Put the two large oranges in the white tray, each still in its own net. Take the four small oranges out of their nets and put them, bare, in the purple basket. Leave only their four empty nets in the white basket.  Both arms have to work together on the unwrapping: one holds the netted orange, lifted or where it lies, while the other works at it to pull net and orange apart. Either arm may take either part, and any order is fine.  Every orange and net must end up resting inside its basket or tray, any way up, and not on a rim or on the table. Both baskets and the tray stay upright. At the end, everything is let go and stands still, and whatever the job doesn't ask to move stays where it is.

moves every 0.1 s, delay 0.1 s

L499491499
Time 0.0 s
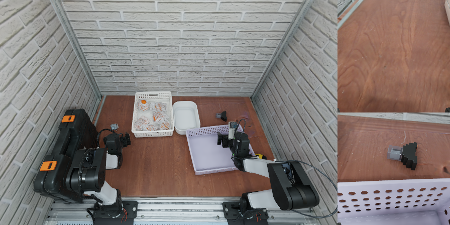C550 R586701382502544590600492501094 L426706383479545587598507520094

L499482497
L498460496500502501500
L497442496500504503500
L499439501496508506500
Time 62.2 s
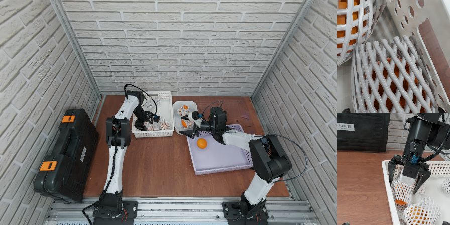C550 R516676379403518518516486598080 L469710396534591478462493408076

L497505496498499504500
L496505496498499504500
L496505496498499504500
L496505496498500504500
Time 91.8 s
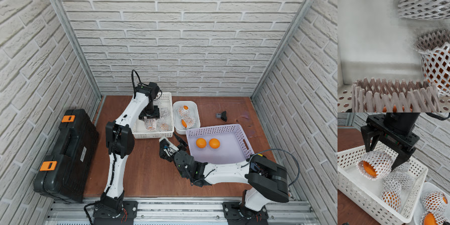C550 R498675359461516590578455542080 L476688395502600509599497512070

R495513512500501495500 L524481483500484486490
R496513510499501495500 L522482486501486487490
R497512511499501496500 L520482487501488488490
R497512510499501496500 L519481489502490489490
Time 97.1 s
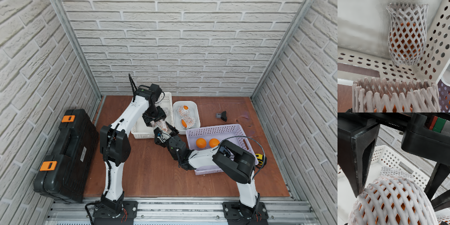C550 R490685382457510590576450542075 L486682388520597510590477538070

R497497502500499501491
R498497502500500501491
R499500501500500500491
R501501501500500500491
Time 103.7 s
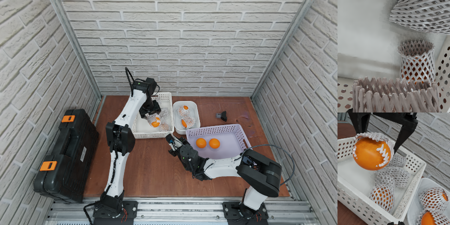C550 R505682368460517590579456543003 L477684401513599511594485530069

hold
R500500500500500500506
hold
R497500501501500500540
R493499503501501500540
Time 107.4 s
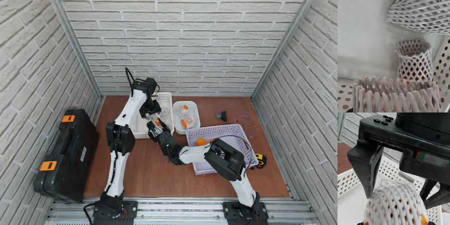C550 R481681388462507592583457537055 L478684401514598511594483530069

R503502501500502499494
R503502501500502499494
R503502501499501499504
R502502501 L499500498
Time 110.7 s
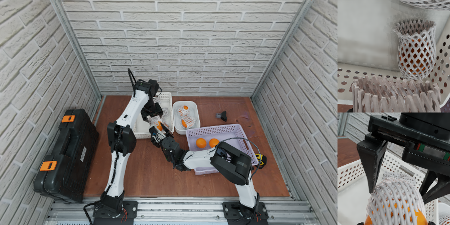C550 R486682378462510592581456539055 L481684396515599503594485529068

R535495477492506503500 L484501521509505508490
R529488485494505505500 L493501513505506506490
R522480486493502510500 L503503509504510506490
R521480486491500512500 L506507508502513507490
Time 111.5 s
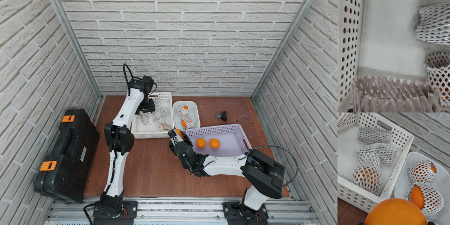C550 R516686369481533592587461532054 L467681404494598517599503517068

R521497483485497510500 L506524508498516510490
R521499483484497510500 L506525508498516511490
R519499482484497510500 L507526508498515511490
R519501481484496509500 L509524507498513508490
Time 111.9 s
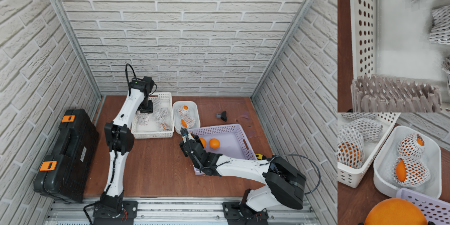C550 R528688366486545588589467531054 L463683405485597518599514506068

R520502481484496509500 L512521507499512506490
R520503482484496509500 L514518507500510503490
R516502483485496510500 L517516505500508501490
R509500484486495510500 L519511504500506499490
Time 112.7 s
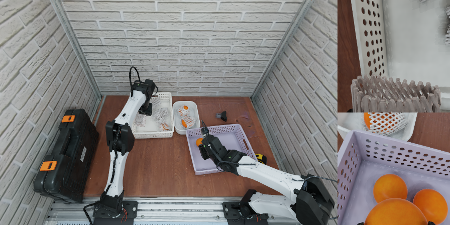C550 R551692358494568573594479528054 L461687406477595519597525496068

R485491495497492510500 L514508502500502497490
R484490496499493510500 L507508502
R484489497499493510500 L502507500
R485488498500493510504 L501507498
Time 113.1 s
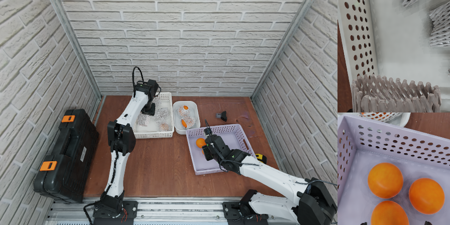C550 R555694356495573568594481528049 L465687407479595522597522493068

R486489498500493510500 L500507498
R484488499500493510504 L499506498
R500500500500500500504 L500500500500500500490
R500500500 L500500500
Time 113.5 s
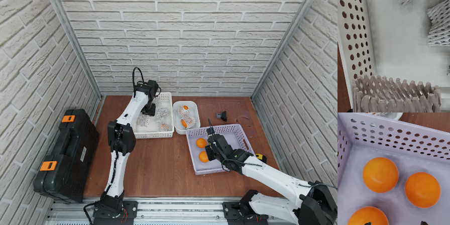C550 R558694355496575566595482526039 L465688406480596521597522493068

R496498501501499501504
R489494503502497504500
R484491504503496506504
R482490505504495507504
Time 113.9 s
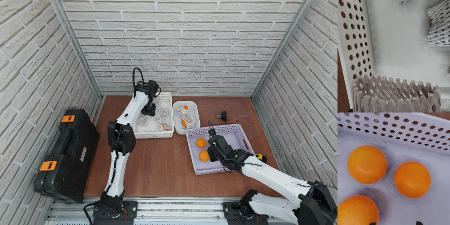C550 R562696354502577564594477524033 L465688406480596521597522493068

R481490506504495507504
R481489506504495507504
R482489506504495507504
R483490506504496507504
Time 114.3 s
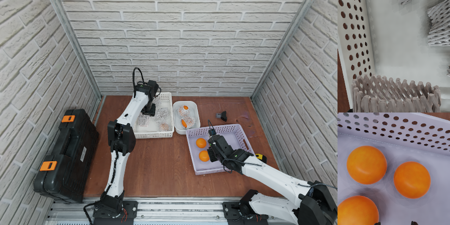C550 R561696354502576564595478524024 L465688406480596521597522493068

R486491504503496506504
R490493503502497504504
R495495502501498502504
R497496501501499501504
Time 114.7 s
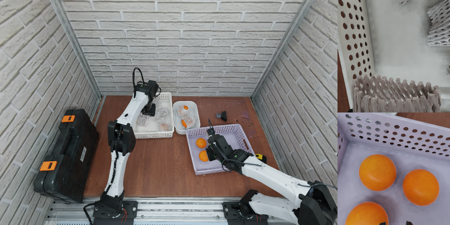C550 R558695355496575566595482526016 L465688406480596521597522493068

R499497501501500500504
R500498500500500499504
R501499500500500499504
R502500500500500499504
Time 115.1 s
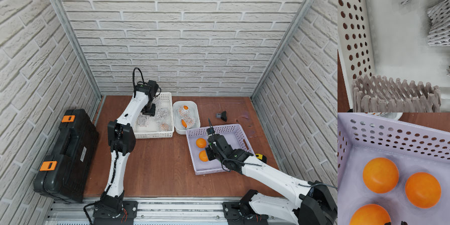C550 R557694356495574567595483527007 L465688406480596521597522493068

R503502499500500499504
R503502499499500499504
R503502499499501499504
R503502499
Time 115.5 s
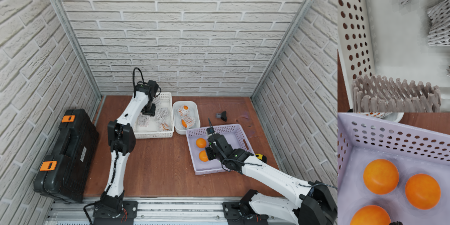C550 R557694356494574567595483527000 L465688406480596521597522493068

R502502499
R502504498498500500540
R500506496496500501540
R498511493492499502540
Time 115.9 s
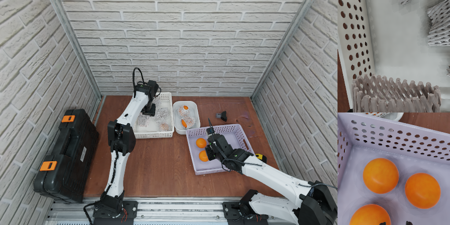C550 R557694356494575566595483527040 L465688406480596521597522493068

R495516490489499503540
R494519489486499505532
R492520488485498506513
R491519488485498506500
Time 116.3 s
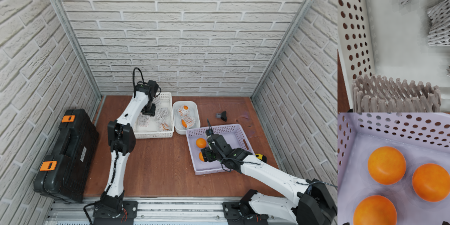C550 R556699353492581558594488531079 L465688406480596521597522493067

R490519488485498506500
R490524491487499506500
R491528495489499505500
R493522498493500504500
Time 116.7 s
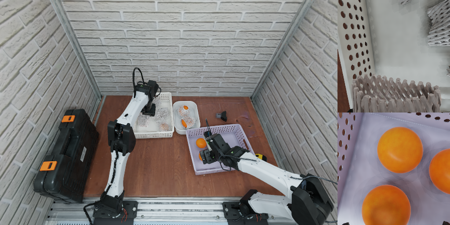C550 R554705350488587547594495533080 L465688406480596521597522493067

R495523500496500503500
R496522501498500503500
R497522502498501502500
R497520502
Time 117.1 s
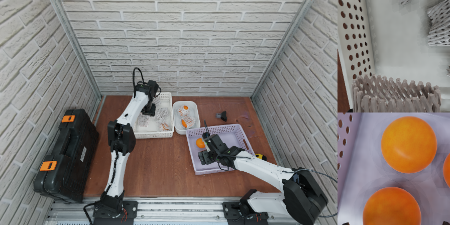C550 R553709351486588545594497534080 L465688406480596521597522493067

R497516503
R498513501
R499514500
R499515500
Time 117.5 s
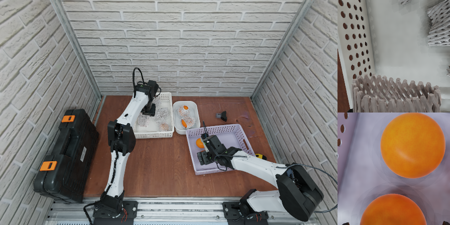C550 R552713352486588545594498534080 L465688406480596521597522493067

R500517500
R500515500
R500512499
R500509498
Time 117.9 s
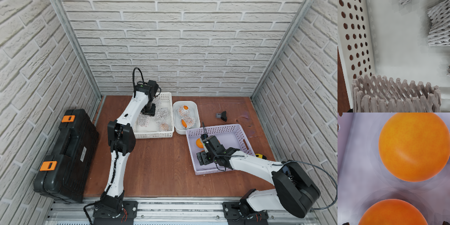C550 R552715352486588545594498533080 L465688406480596521597522493067

R500508497498500501495
R501508496498500501495
R501509496498500501490
R501507496498500500490
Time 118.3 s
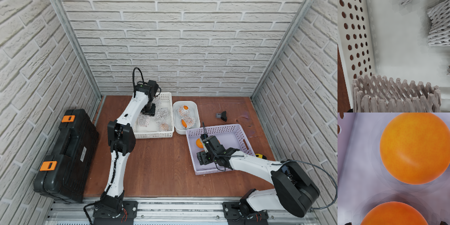C550 R552716353485588545594499533074 L465688406480596521597522493067

R501504498499500500490
R500501500499500500490
R500500500500500500490
R500500500500500500490
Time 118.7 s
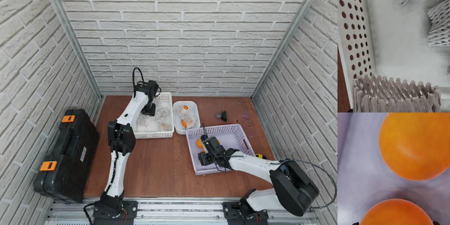C550 R552717352485589544594499534062 L465688406480596521597522493067

R500500500500500500490
R500500500500500500490
R500500500500500500495
R500500500500500500495
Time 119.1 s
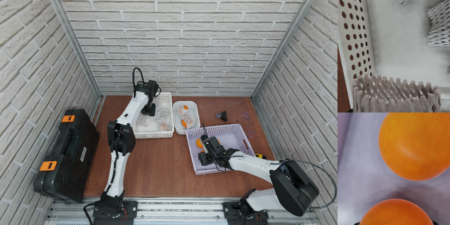C550 R552717352485589544594499534060 L465688406480596521597522493067

R500500500500500500495
R500500500500500500505
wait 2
R500496500 L499509501
R500491500 L498518503
R502483500 L497531505498500500490
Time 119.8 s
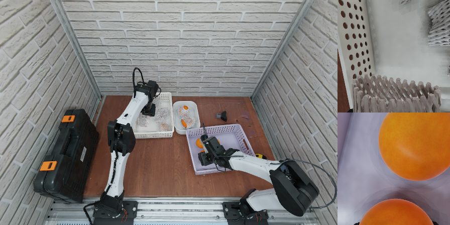C550 R552717352485589544594499534060 L465689406480596520597522493067

R503474500 L497538510
R502471502 L498535511500500500490
R513472504 L496538510498500500490
R525478503 L495539511496500500490
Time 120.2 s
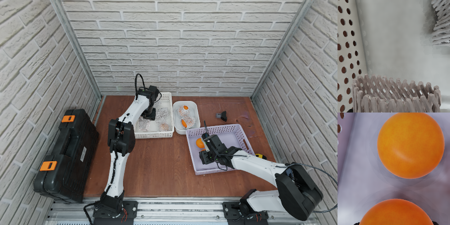C550 R553711352485588544595500532060 L465699406480596519597522493067

R537485503 L494540509495500500490
R540488502500497499500 L494543505494500501490
R531494499499495499500 L496535503494501501490
R529501496499494499500 L497529502495501500490
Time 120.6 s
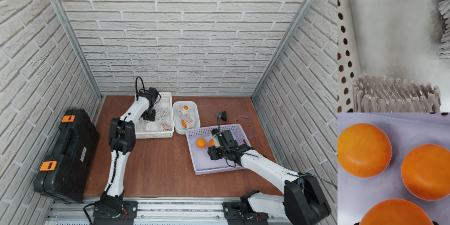C550 R568707356487588546596500526060 L464705408479596518597522494067

R529505496498493499500 L497526502496501500490
R521512496499493499500 L497524502496501500490
R512517498500493499500 L496523500496501500490
R499518498501493500500 L496521500495501500490
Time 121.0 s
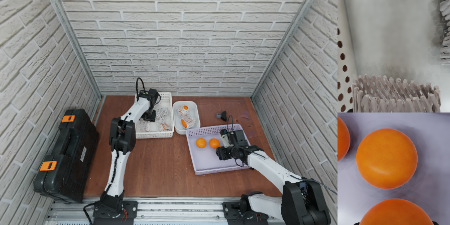C550 R576710355488589543596500527060 L464706409479596518597522494067

R496516501502494501500 L496521499495501500490
R496508504503496501500 L497519500495501500490
R496503506504497501500 L497519499495501500490
R497499506504497501500 L498517499496501500490
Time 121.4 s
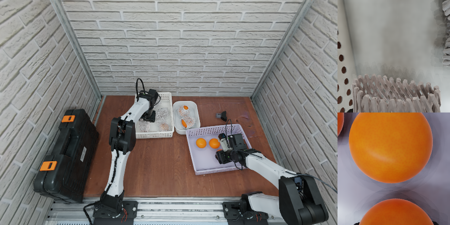C550 R576717353487590542595500531060 L463708409479596517597523493067

R497499504503498501500 L500510500
R498498502502498501521 L501503501499501499514
R498498502501498500521 L501502501499500499513
R498499501501498500513 L501502500500500499509
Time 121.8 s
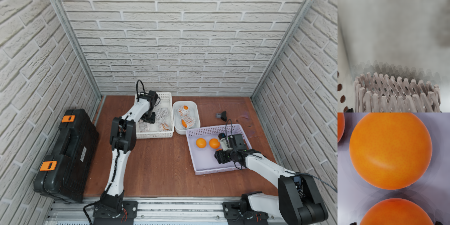C550 R576717354486589544595500531074 L463711409479597514597523492074

R498499501 L501498501
R498499501 L501495501
L501496500
R499494499 L501491499
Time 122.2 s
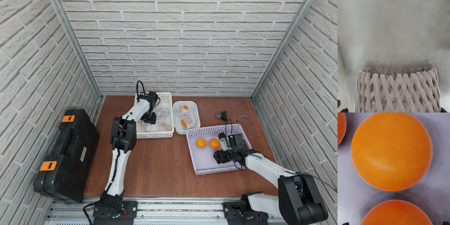C550 R576716355486589544595499532080 L463712409479597514597522492079

R500488498 L502485499
R501473497 L503472498
R501459497501500501500 L505459498
R500443498506498503500 L507450495503497496500
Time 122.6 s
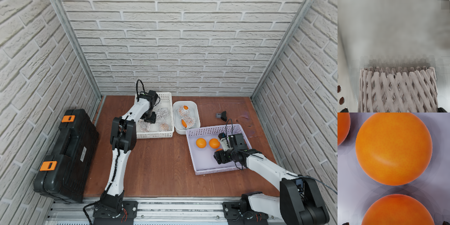C550 R576713354485589544594499533080 L463709409480597515597522492079

R501437495508497504500 L507448491503494493500
R498444492510496505500 L509457486501490490500
R493450492511495506500 L514460487501488487500
R490463493509495506500 L514466488501488487500
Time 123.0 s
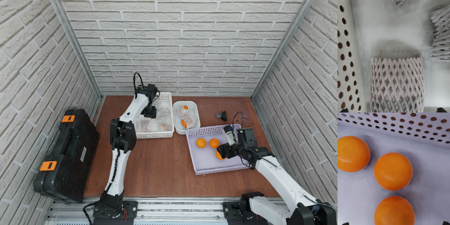C550 R575692355479580557593499536080 L466697410486598517599514498079

R478473497510495506500 L518474488500488487500
R466479502513495507500 L520482488498487486500
R463483504514496507500 L520486489498488487500
R465487507515499508500 L521490491497487487500
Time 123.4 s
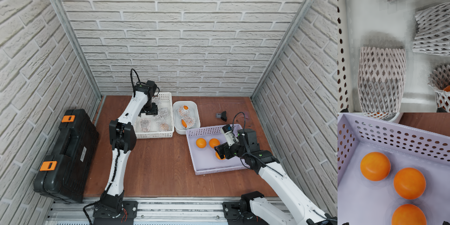C550 R567687354470573561590500544080 L470693408495599515600503508079

R466487511516502508500 L522495490495487487500
R464486513518502509500 L523496491495487487500
R462484515519502510500 L524502491494487487500
R462483518520503511500 L525507490493488487500
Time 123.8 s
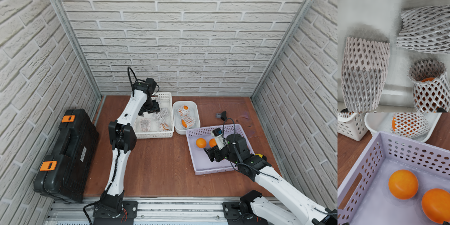C550 R554687353461564566586500551080 L474689408506599515598491520079

R462481518520504511500 L526507490493488487500
R461479518521504512500 L526507490493488487505
R460476518522503513500 L526506491493488486505
R462474517522503514500 L526502493495489487500
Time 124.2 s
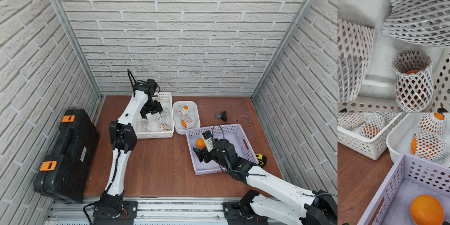C550 R540688356455552573584497555080 L479690405516598510593482531082

R465473516521503514500 L522498495497491489500
R469471514520503514500 L518495496498493491500
R474472513518503513500 L515493496499495493500
R479474511515503512500 L512491497500496495500
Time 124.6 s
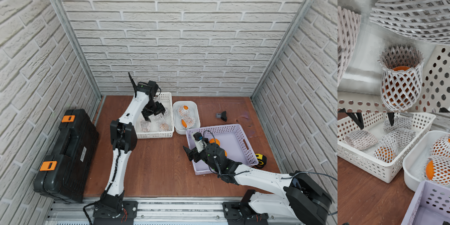C550 R527687359449537578582495557080 L484692405524597507588475540083

R484476509513503510500 L510492496500497496500
R489479507511503508500 L509492496500498497500
R491481506509503507500 L508492496500498497500
R492483505508503506500 L507492496
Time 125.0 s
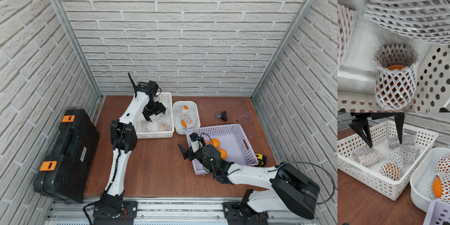C550 R522685360447527580582494557080 L485692405526596507586473543083

R492485505507503506500 L506492496
R492486505507502506500 L506492496
R491485505507502506500 L505491496
R492484505507502505500 L504491497
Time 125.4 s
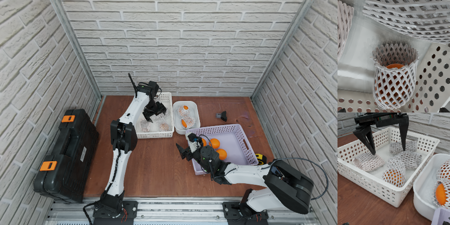C550 R519685361446523581582494557080 L486693404527596507586473544083

R494484504506502505500 L501493499
R497484504505503505500 L500497500
R498484504504503505500
R498486504503503504500 L499502501
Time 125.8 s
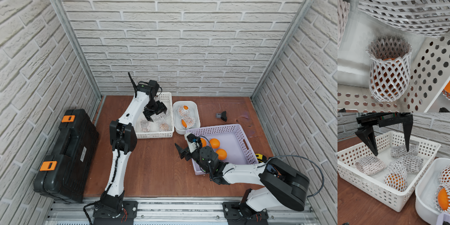C550 R518684361445520581582493557080 L487690404528596508585471543083

R499488504503503503500 L499502501
R499489504502502503500 L499502501
R499492502502502502500 L499502501
R500496501 L499502501
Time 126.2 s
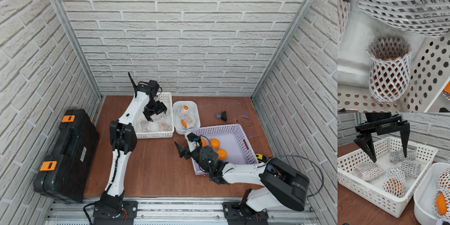C550 R517681362446517583583494555080 L487690404528596508585471543083

L499502500
L500502500
L500502500
L500502500
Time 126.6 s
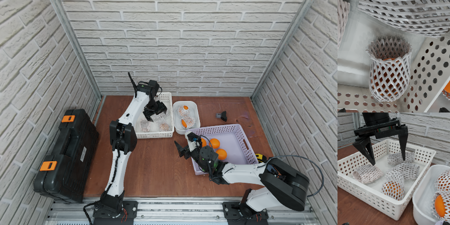C550 R517680362447515583584494554080 L487690404528596508585471544083

L499502500
L500502500
hold
hold
L499502500
L499502500
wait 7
L503510500499502503500
L506518500498504505500
L509532500497505507500
L511538501497507507500
L509533502499506507500
L505530503500504505500
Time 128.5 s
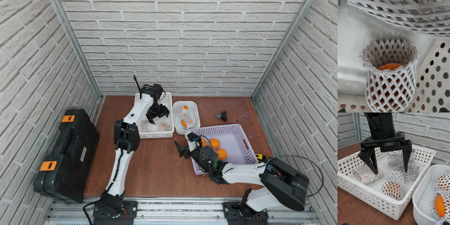C550 R517680362447515583584494554080 L490699403525597503588476541083

L502526504501503504500
L501524505501502503500
L501521506502502502500
L502519504
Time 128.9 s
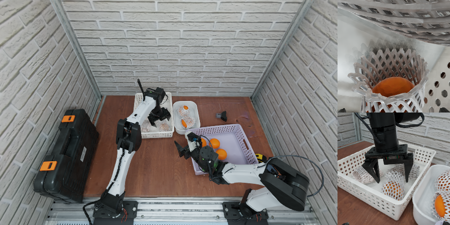C550 R517680362447515583584494554080 L491706404523597502589478540083

L502515502
L502511503
L502511503
L501513502
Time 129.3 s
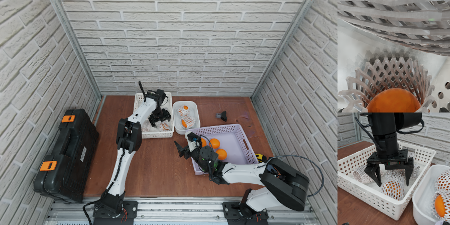C550 R517680362447516583584494554080 L492709404523597503589478539083

L501516500
L501515500
L501512500
L500509500
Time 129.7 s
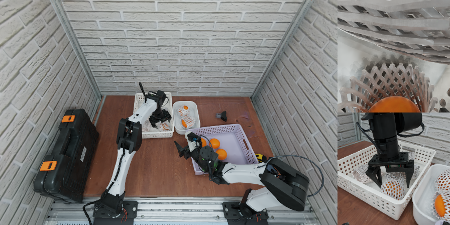C550 R517681362447516583584494554080 L492711405523597504589477539083

L499507499
L499506499
L499506499
L499505498
